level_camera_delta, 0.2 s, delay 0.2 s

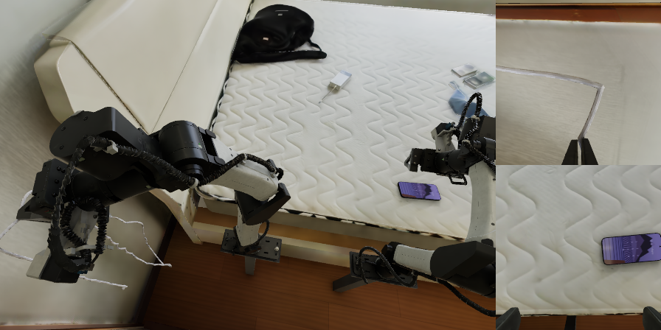R 547 628 408, 9 88 47, 98 0 -19, 93. L -313 325 129, -94 25 -24, -24 -97 -9, 3. Camera 873, 0 84 55, 100 0 0

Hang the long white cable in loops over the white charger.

R500500500500500500501 L494500495501499501497
